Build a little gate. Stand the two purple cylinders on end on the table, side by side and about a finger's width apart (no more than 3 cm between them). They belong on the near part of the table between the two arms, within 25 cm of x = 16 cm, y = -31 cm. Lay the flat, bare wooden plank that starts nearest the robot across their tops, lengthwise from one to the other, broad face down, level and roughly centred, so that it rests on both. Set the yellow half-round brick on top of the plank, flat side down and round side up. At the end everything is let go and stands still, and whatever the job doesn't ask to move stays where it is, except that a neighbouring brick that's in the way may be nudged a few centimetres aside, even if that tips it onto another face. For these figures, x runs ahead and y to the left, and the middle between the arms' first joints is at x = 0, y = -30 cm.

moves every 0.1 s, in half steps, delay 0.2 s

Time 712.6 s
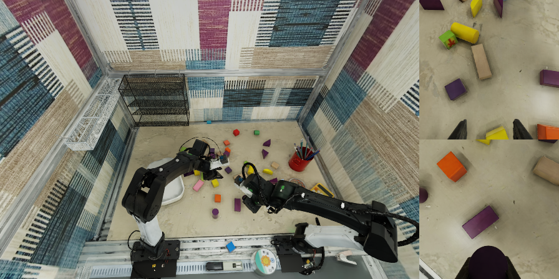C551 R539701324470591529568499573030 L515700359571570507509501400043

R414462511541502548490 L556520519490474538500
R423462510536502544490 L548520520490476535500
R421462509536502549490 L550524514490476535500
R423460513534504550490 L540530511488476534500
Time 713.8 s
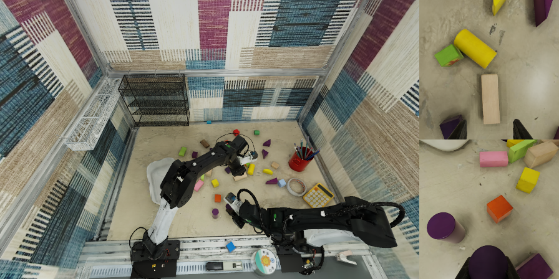C551 R520709318441564549563498578030 L538706365540591511530499405043

R469462511518500529490 L504526501497494513500
R471466510518502529490 L504526501497494513500
R474466510517502526490 L504524501499494512500
R477462510514502524490 L501520498499496512500
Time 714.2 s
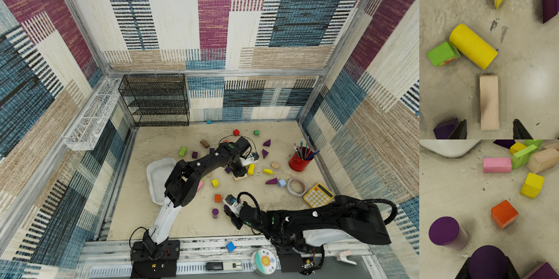C551 R518711318437559551562498578030 L540709365535593511533498405043

R479454511513502523490 L498516499498498509500
R481454511511502521490 L499512502499498507500
R484458510511502519490 L497512500501498506500
R485462509510502516490 L497512500501498506500
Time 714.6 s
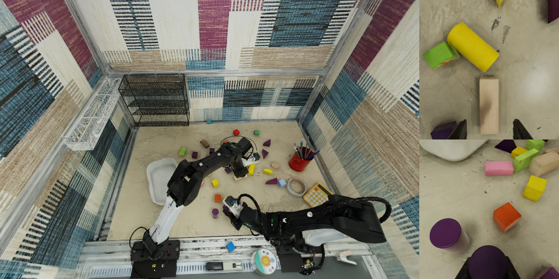C551 R517711318435556552562498579030 L540710365533594510534499406043

R488464508509502515490 L498512499501498506500
R491470505506502512490 L498512499
R492478504504500508490 L500510497
R496490502 L500504500
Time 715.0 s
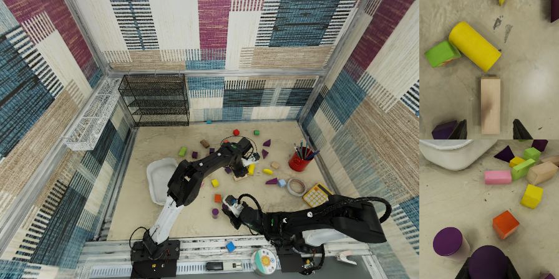C551 R516709319433551554562499578030 L540711365532594511535499406043

hold
L502496501
hold
hold
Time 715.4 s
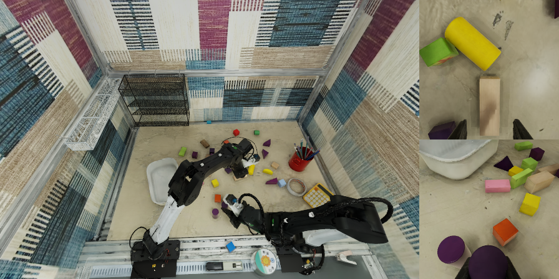C551 R515706320432548555562499578030 L540712365530595511535500406043

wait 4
R500516497 L502514501
R499526494 L504528501
R498534493 L504536501
R498530493 L504544498
R494516495 L501546496
R491508498501502508490 L501542496
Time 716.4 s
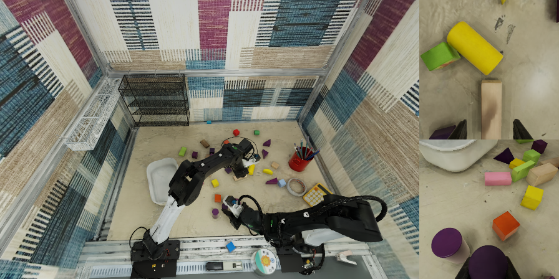C551 R515711319433550555562498578030 L541713365531594512535500406043

R493506499501502508490 L500538497
R496510499501502506490 L497536498
R497508500 L497536498
R494506501 L495534496
